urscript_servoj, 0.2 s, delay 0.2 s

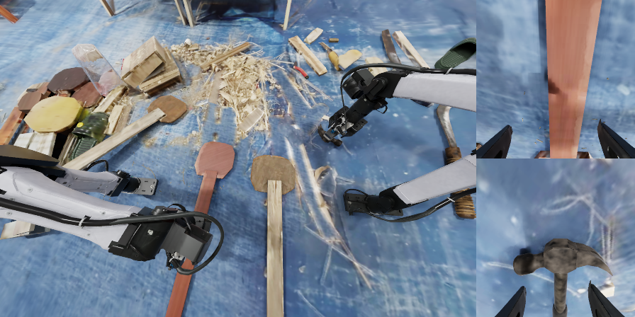R joints 22 104 73 -60 1 -110, 295 -374 67, -3 -2 -100, 75 66 -3, 61. L joints -109 104 76 -59 0 77, -110 168 81, 0 -4 -100, 11 99 -4, 86. Camera -48 6 611, 32 6 -94, 8 -100 -4
servoj([0.3827, 1.8225, 1.2664, -1.0558, 0.0123, -1.9115]) # right
rq_move(86) # right
servoj([-1.9063, 1.8210, 1.3227, -1.0380, -0.0012, 1.3524]) # left
rq_move(17) # left

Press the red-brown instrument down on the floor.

servoj([0.2561, 1.9162, 1.3316, -0.9924, 0.0685, -2.0162]) # right
rq_move(88) # right
servoj([-1.9063, 1.8966, 1.1698, -0.8620, 0.0011, 1.3524]) # left
rq_move(18) # left
